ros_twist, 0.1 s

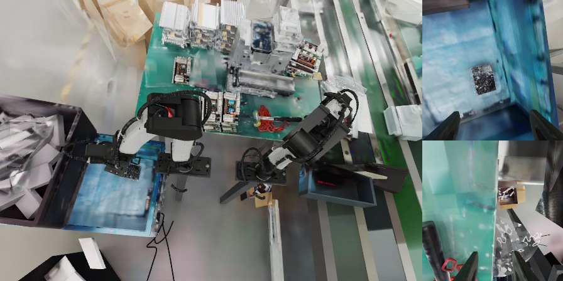R 159 -331 69, 3 -15 -99, -100 -5 -2, 38. L 7 399 -22, 23 24 -94, 95 -26 16, 80. Camera -263 169 875, 40 -12 -91, 6 -99 16

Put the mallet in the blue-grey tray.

right_twist: {linear: {x: 0.111, y: 0.108, z: -0.005}, angular: {x: 0.09, y: 0.00, z: 0.12}}
right_gripper: {position: 0.038}
left_twist: {linear: {x: 0.000, y: 0.000, z: 0.000}, angular: {x: 0.00, y: 0.00, z: 0.00}}
left_gripper: {position: 0.080}
